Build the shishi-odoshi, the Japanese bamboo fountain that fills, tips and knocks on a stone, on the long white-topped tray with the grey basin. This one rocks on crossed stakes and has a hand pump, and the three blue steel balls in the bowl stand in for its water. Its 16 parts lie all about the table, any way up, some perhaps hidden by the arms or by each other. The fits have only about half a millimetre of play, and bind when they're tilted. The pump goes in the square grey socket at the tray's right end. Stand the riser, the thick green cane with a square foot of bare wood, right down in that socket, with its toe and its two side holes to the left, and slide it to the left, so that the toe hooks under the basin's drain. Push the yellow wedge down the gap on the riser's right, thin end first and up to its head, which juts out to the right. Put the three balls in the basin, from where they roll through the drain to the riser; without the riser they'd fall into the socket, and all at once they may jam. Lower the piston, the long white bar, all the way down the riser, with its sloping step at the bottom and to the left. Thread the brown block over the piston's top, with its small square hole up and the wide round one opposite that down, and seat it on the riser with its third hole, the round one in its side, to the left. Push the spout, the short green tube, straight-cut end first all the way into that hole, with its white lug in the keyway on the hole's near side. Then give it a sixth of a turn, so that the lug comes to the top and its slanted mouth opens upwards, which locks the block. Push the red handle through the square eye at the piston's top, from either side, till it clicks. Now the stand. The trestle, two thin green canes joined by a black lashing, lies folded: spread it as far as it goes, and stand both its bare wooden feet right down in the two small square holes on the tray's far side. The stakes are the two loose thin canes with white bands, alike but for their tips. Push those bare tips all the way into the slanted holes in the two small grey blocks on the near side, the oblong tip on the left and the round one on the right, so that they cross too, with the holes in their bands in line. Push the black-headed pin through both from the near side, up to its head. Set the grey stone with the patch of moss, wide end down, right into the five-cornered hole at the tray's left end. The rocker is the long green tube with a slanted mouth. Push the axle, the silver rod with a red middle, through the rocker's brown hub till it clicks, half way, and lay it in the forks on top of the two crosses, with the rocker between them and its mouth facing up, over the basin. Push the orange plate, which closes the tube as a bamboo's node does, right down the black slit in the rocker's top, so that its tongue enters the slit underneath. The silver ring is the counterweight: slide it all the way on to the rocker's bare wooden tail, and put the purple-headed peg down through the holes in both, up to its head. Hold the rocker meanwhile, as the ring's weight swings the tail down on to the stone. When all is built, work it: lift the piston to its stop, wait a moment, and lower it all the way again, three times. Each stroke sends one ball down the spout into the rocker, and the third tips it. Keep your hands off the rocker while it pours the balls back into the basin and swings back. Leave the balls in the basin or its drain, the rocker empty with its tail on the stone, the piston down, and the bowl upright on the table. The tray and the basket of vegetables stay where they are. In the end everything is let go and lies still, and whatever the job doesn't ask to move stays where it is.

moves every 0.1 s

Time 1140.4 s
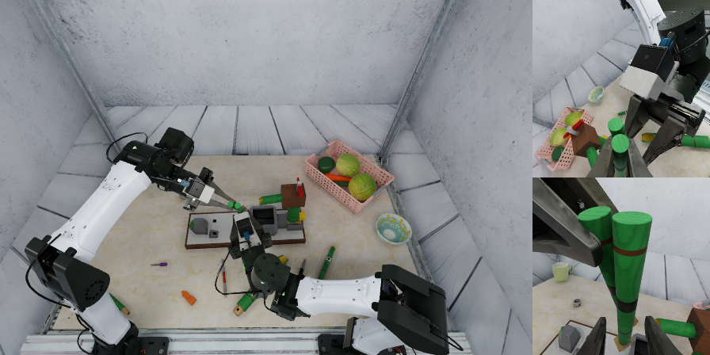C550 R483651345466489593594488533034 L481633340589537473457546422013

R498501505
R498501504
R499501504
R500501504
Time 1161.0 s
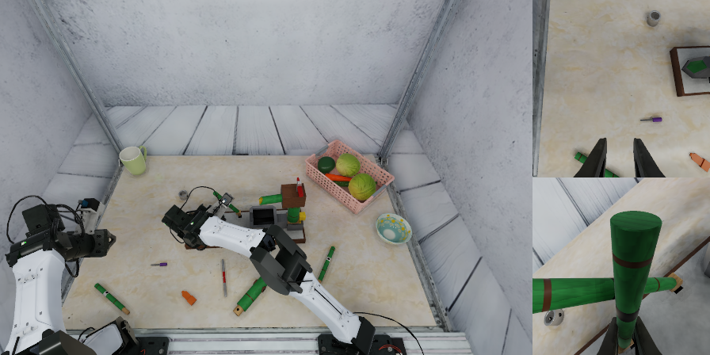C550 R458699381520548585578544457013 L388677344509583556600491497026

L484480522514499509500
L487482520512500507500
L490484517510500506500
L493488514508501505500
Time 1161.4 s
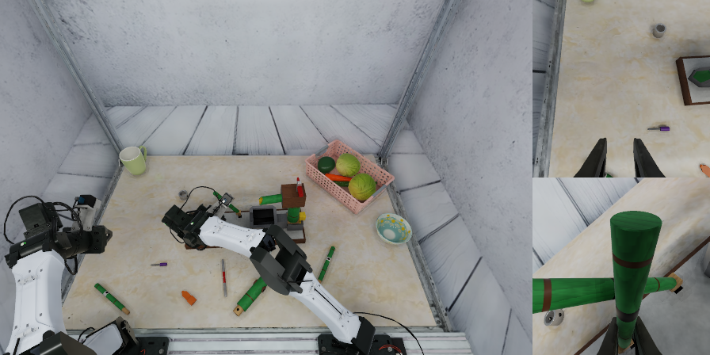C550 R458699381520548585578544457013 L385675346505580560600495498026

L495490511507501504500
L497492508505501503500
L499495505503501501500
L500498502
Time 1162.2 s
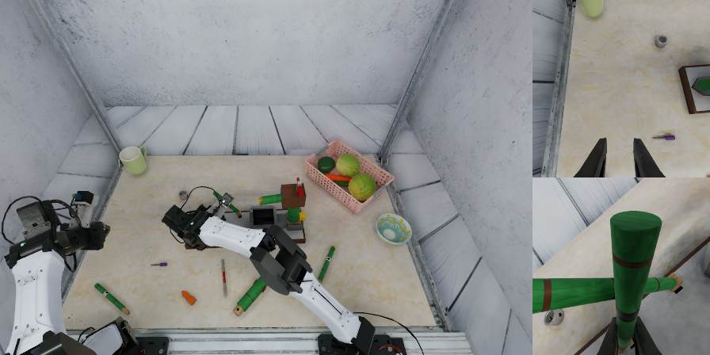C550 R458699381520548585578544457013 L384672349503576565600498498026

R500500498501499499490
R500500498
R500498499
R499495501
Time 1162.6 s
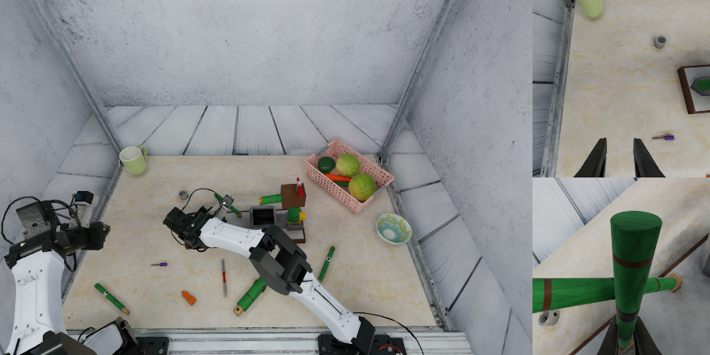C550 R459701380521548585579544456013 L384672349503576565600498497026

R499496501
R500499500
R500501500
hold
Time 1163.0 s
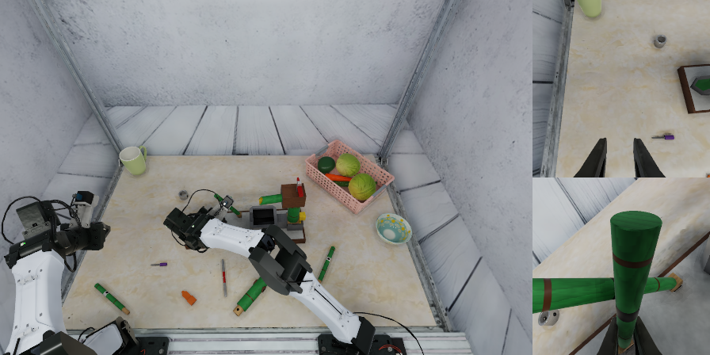C550 R459702380520548585578544457013 L384673349504576565600498497026

R499497500
R500498500
hold
R500499500
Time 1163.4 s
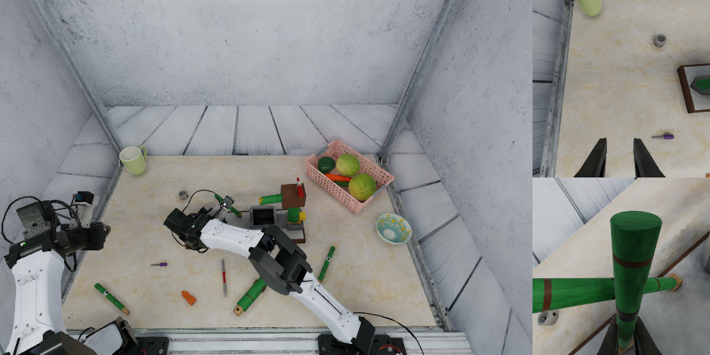C550 R459702380520548585578544457013 L384673349504576565600497497026

R500499500499499499490
hold
hold
hold
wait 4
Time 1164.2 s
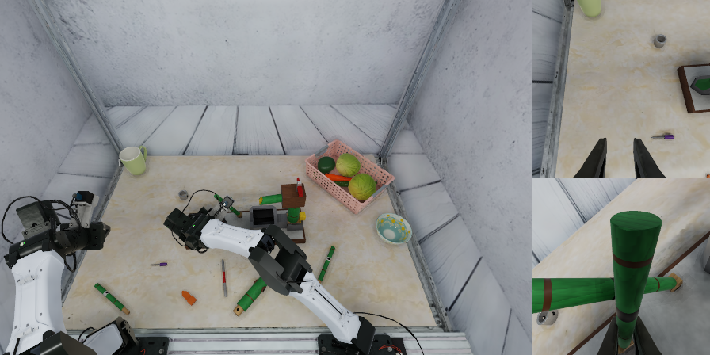C550 R459702380520548585579544457013 L384673349504576565600498497026

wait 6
R499503499
R499507499
R499511499499500499490
R500515499
R500520498498500499490
R500525497496499498490
R500526496496499498490
R500525496496499498490
R500525496496499498490
R500525496496499498490
R500525496496499498490
R500516498499500499490
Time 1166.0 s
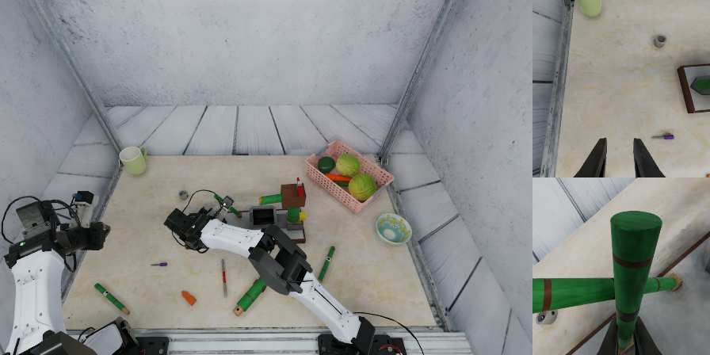C550 R459703380520548585579544457013 L384673349504576565600498497026

R500507500501501499490
R500506500
R500506500
R500506500
R500506500
R500506500
R500505500
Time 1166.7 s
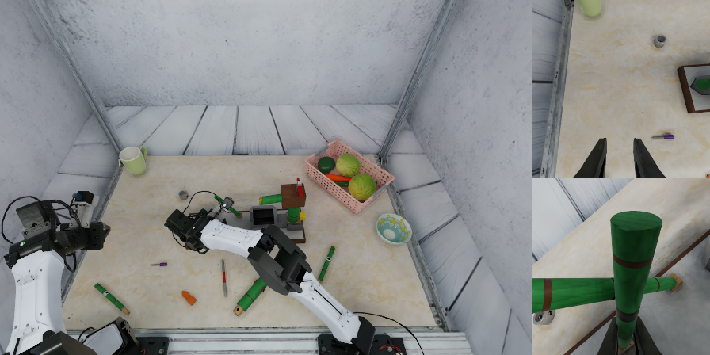C550 R459704380520548585579543457013 L384673349504576565600498497026

R500503500
hold
hold
R500501500500500500514
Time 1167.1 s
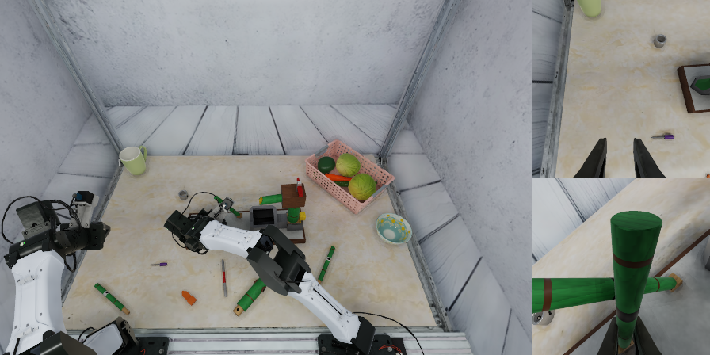C550 R459704380521547586579543457014 L384673349504576565600498497026

R500501500500500500514
R500501501500500500512
R500497501
R499493501
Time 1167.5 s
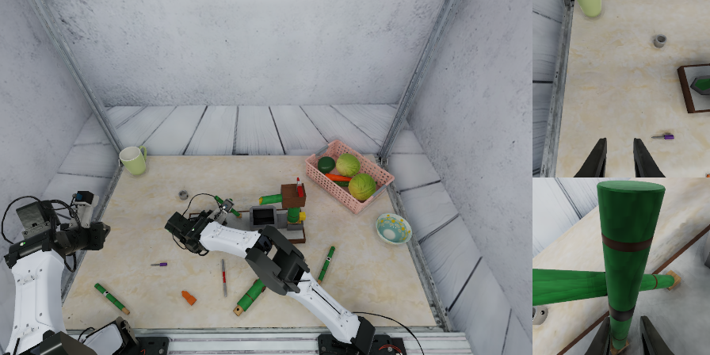C550 R459706380521548585580542457026 L384673349504576565600498497026

R499492501
R499492501
R499493501
R499493501
R499493501
R499493501
R500493501
R499493501
R499493501
R500494501
R500494501
R500494501
R500497500
hold
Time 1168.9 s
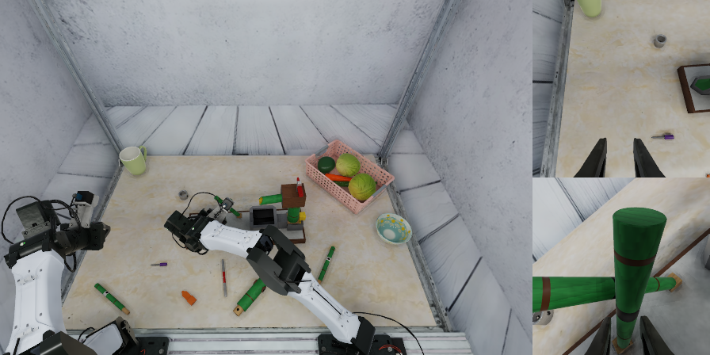C550 R459704380521548585579543457026 L384673349504576565600498497026

R501502500
R501502500
R501502500
R501502500
R501502500
R501502500
R500502499
R501502499
hold
R498496492
R496491483
R492485473496498500500
R488478466494497500500
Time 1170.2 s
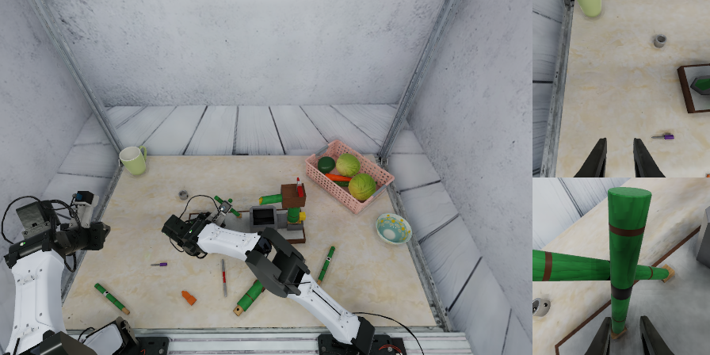C550 R457704376520549585581540457026 L384673349504576565600498497026

R487474465489496499500
R489475466484495498500
R506486465480494494500
R523501464477493490500
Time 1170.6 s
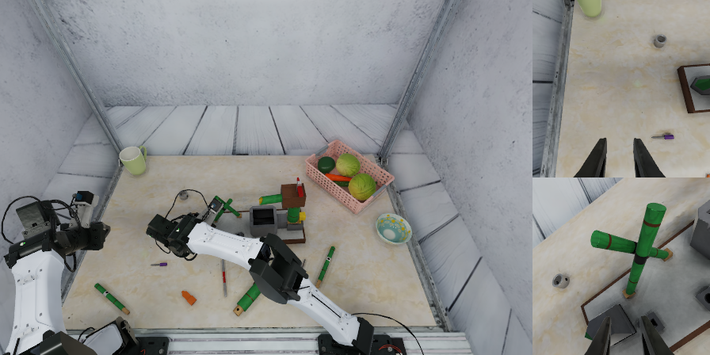C550 R453695366514559579584536458026 L384673349504576565600498497026

R538513465478493488500
R543514468481493489500
R543511472484493491500
R526507482490495495500
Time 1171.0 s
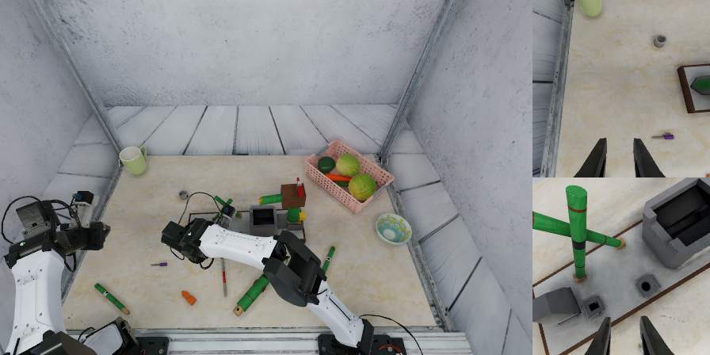C550 R465698357518570569589519459026 L384673349504576565600498497026

R524506487491495497500
R528509487491496498500
R539512483489495496500
R529507488492496497500
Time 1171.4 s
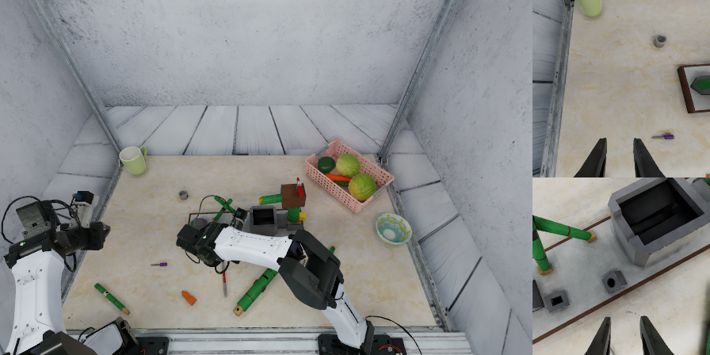C550 R477700351518576563592510461026 L384673349504576565600498497026

R526505488492496498500
R528507486491496498500
R538512481489496496500
R530509486491497497500
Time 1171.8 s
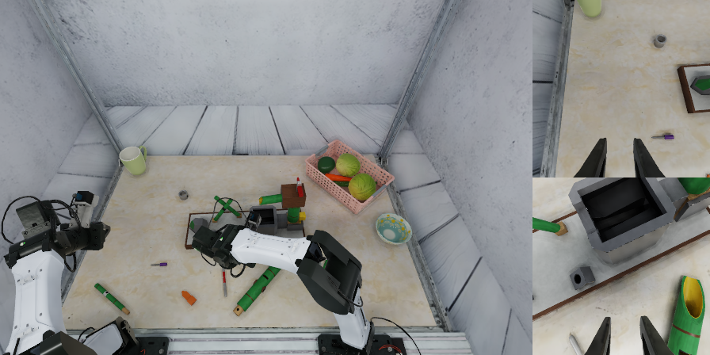C550 R487701346518580557593505464026 L384673349504576565600498497026

R529508486491496498500
R530509485490496498500
R539512481488496496500
R529508485491497497500
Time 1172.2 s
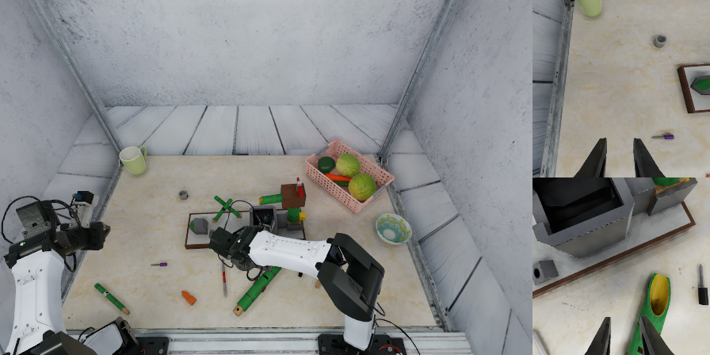C550 R498702342518584551594500467026 L384673349504576565600498497026

R529509485491497498500
R532511482490497497500
R540512479488498497500
R530509484490498497500
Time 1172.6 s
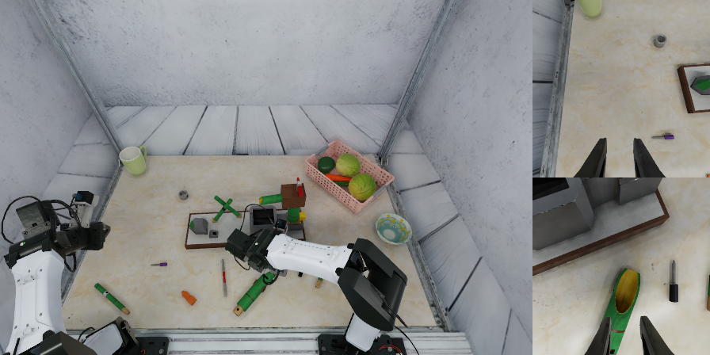C550 R508703337518588545595496469026 L384673349504576565600498497026

R530509483489499498500
R534511481488499497500
R543513477487500497500
R534510481489500497500
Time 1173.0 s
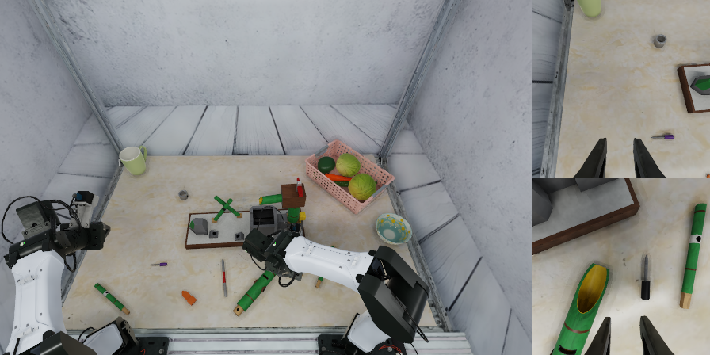C550 R519705333519591537595493468026 L384673349504576565600498497026

R533510480489501498500
R534511478487502498500
R543513474486503498500
R533510478488502498500
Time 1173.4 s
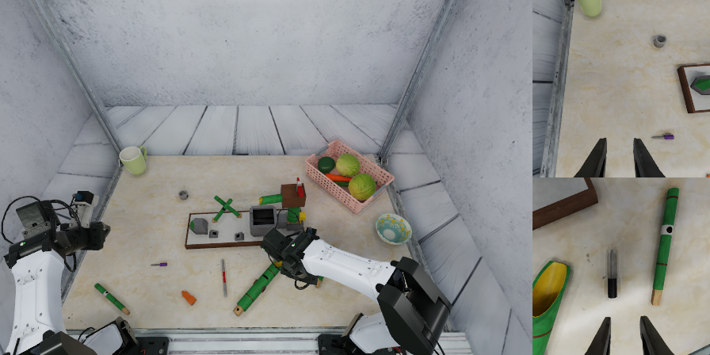C550 R529706328519594529594492466026 L384673349504576565600498497026

R533510479486504499500
R536511479484506501500
R535511480484507500500
R529509485481506503500
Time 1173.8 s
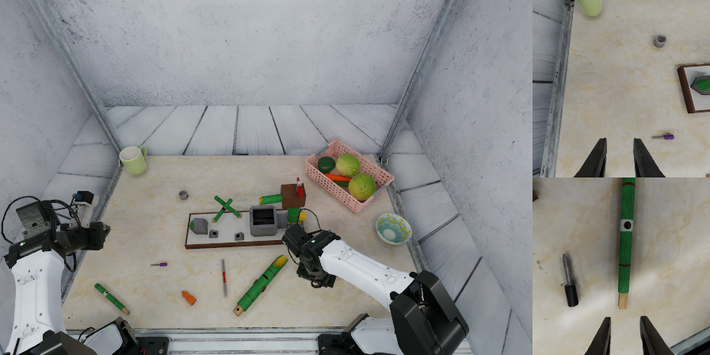C550 R540708325519596518590490458026 L384673349504576565600498497026

R520507493479505507500
R514506504476505511500
R505503512477502514500
R496502510482499513500
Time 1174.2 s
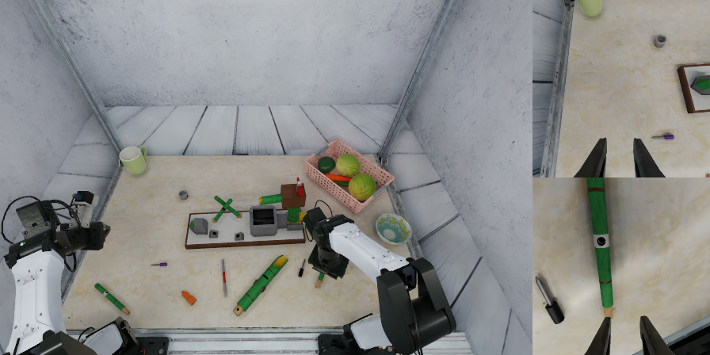C550 R546709329511599500587490451026 L384673349504576565600498497026

R494502507485497514500
R495502502486497514500
R497501503487498513500
R497501503488498512500
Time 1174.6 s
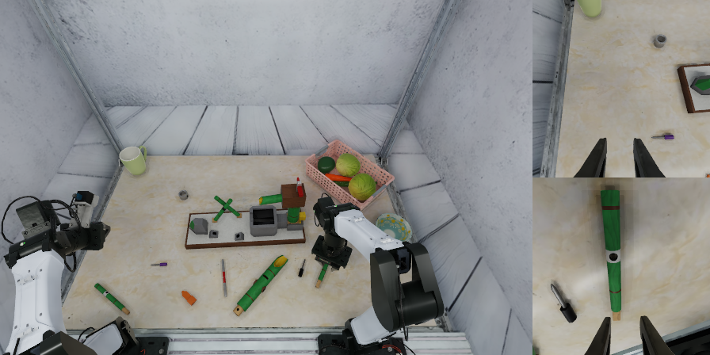C550 R546709333501600492588495453026 L384673349504576565600498497026

R495501499490498509500
R495501499491498509500
R496501499491499509500
R497501502491500509500
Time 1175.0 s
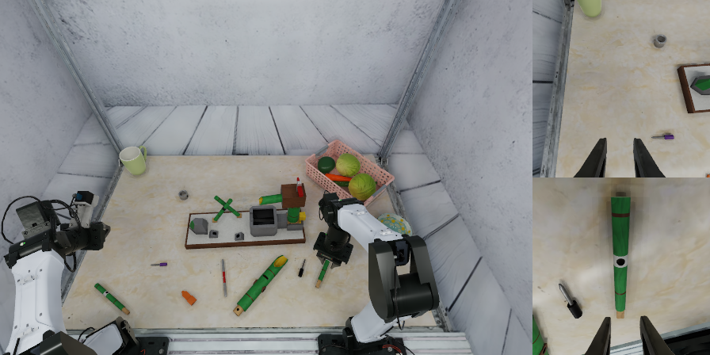C550 R546709335494599488589500454026 L384673349504576565600498497026

R497502503491500509500
R496502499492499507500
R496501496493499506500
R496501493493499504500
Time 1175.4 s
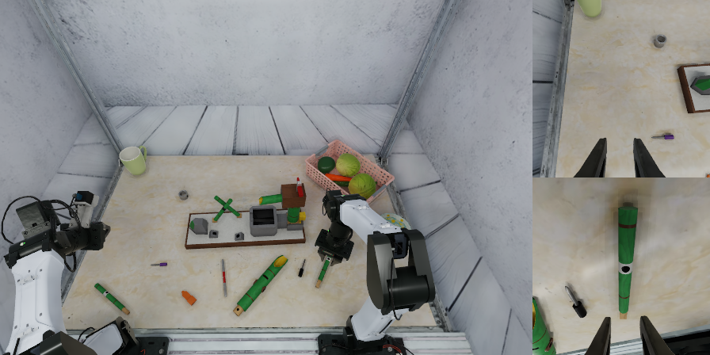C550 R546709337488598485589504455026 L384673349504576565600498497026

R496501494493500503500
R497501495494501503500
R497502495494501503500
R498502495495501502500
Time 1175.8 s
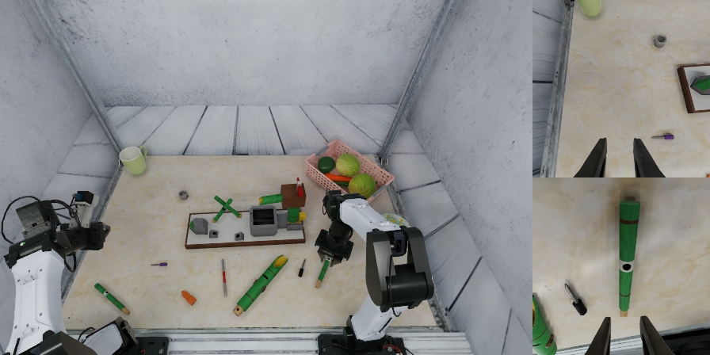C550 R546709336487597482589504454026 L384673349504576565600498497026

R498501496497500501500
R499500498
hold
hold
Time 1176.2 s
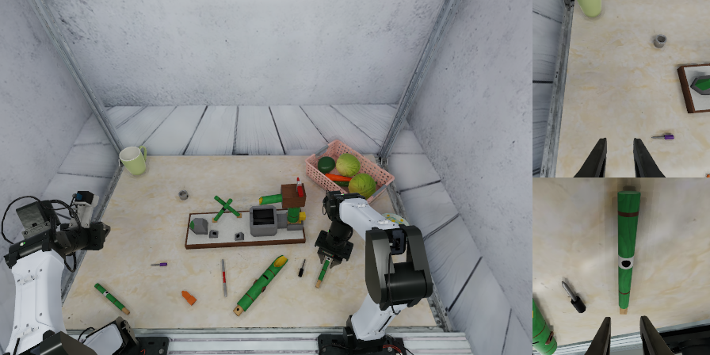C550 R546709335486597480589504454026 L384673349504576565600498497026

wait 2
R499508498500500500509
R497515497500500500509
R497516496500501500505
R498520495
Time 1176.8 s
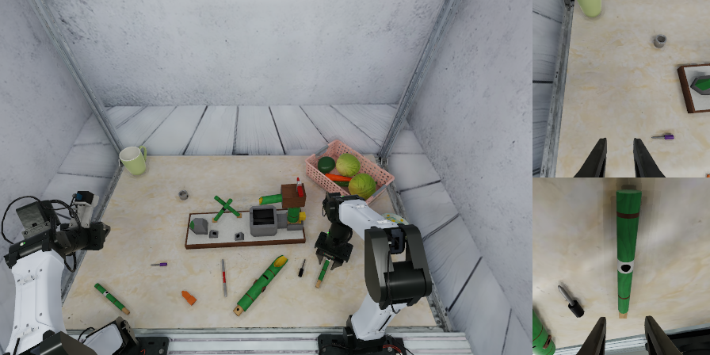C550 R546711335486597480589504454034 L384673349504576565600498497026

R497519496
R497519496
R497517497
R497516497
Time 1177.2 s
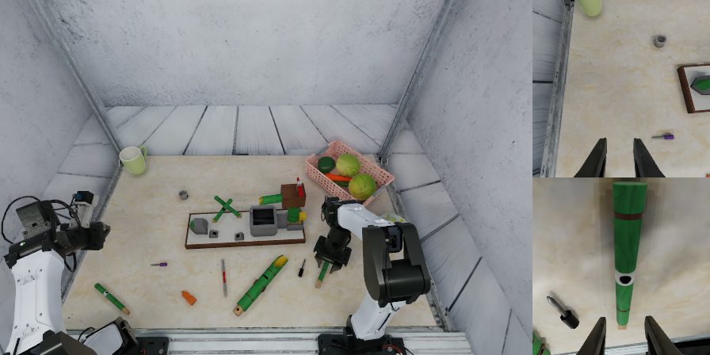C550 R545715334485597480589504454034 L384673349504576565600498497026

R497512498
R497512497
R497513496
R497514495
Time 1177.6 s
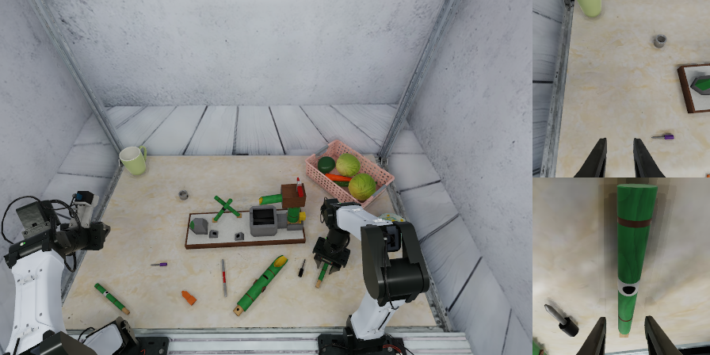C550 R545718334485597480589504454034 L384673349504576565600498497026

R498511495
R498508497
R499506498
R499506497
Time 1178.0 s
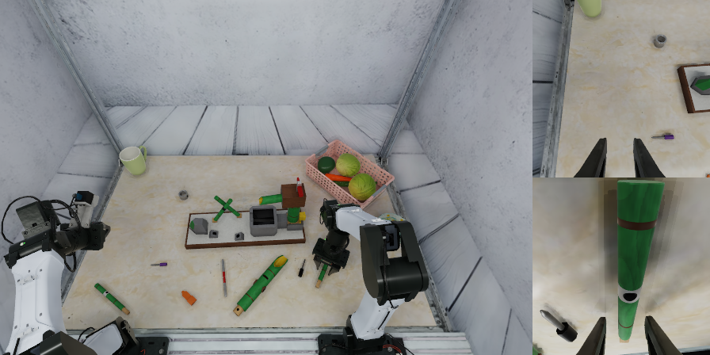C550 R545719334485597480589504454034 L384673349504576565600498497026

R499506496
R499505496
R499503498
hold
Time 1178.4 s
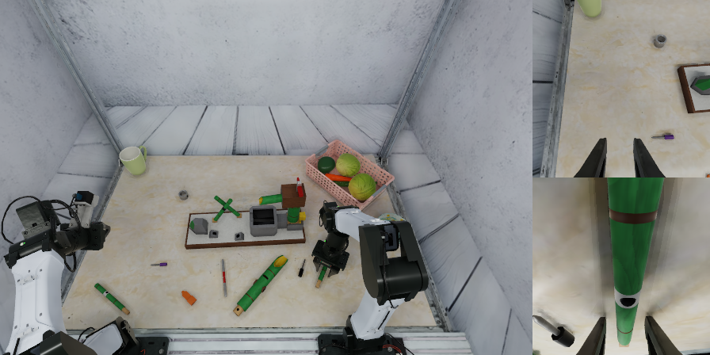C550 R544720333485597480588504453034 L384673349504576565600498497026

hold
hold
hold
R500500500500499500466
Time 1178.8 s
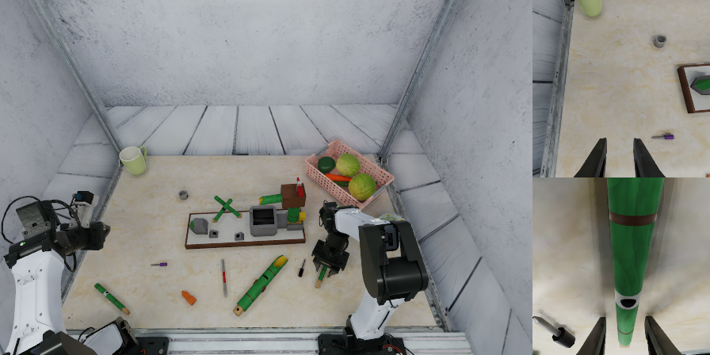C550 R544720333485597480588504453034 L384673349504576565600498497026

R500500500500499500466
R500500500500499500486
R500500500500499500489
R500500500500499500489
R500500500500500500488
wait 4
R500491500 L506502503499504501500
R499482499 L512504507497509502500
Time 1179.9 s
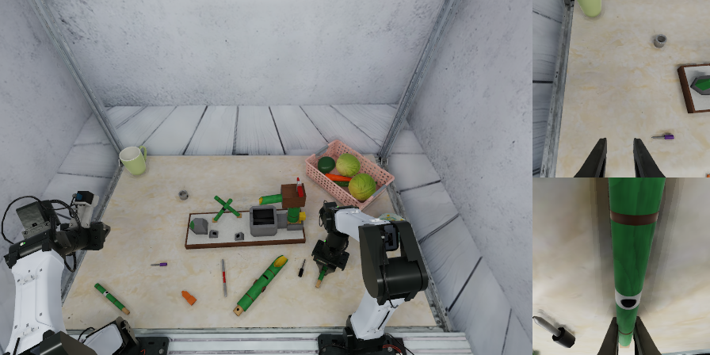C550 R544720333486597480588503453013 L384673349504576564600498496026

R496470497503498499490 L520507511496516503500
R492459497507496498490 L527508515495521504500
R486454494513492497490 L531509515494524504500
R482455491516491495490 L533510515494526504500
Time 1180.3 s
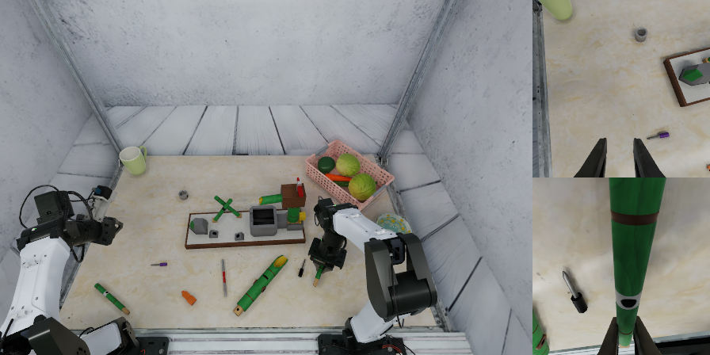C550 R540710331487598486592507461013 L392676355514580558597500477026

R480459487518490494490 L533511514494527504500
R481462485519490494490 L534511513494527504500
R482465485520491496490 L536511513494528504500
R484466485521492498490 L537510513495528503500
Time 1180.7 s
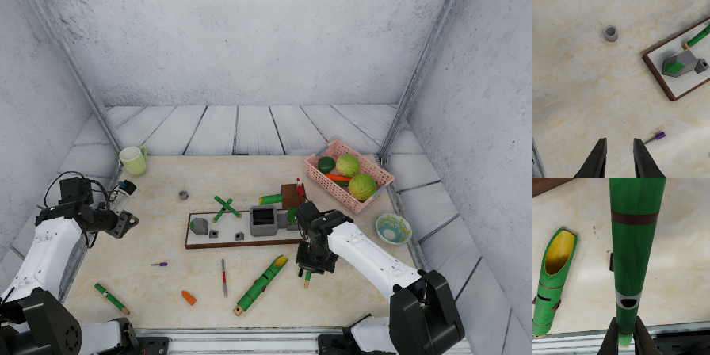C550 R530699326489599505597512479013 L402679361524584548588503452026

R483467486521493500490 L537511512495528503500
R482467487522494503490 L537512512495528502500
R491477494516498502490 L528508506496521501500
R489478499517499504490 L529508506496521501500
